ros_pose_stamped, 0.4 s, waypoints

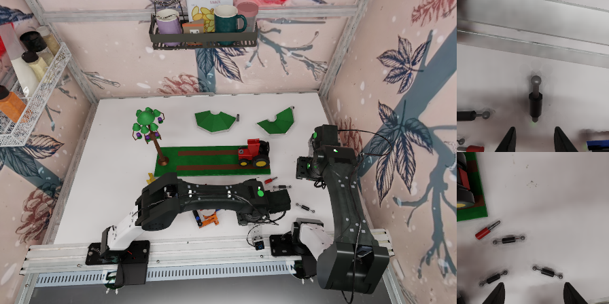R 197 -335 164, 34 -6 -94, -18 -98 -1, 53. L 97 -142 47, 19 -3 -98, -15 99 -5, 36. Camera -193 -48 893, 55 -3 -83, -4 -100 0
right_pose: {position: {x: 0.1970, y: -0.3348, z: 0.1635}, orientation: {x: 0.980, y: -0.089, z: 0.176, w: 0.012}}
right_gripper: {position: 0.0531}
left_pose: {position: {x: 0.0974, y: -0.1420, z: 0.0466}, orientation: {x: -0.076, y: 0.993, z: -0.020, w: 0.092}}
left_gripper: {position: 0.0356}

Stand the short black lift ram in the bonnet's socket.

right_pose: {position: {x: 0.1968, y: -0.3347, z: 0.1634}, orientation: {x: 0.980, y: -0.089, z: 0.176, w: 0.012}}
right_gripper: {position: 0.0532}
left_pose: {position: {x: 0.0983, y: -0.1417, z: 0.0128}, orientation: {x: -0.076, y: 0.993, z: 0.006, w: 0.086}}
left_gripper: {position: 0.0348}
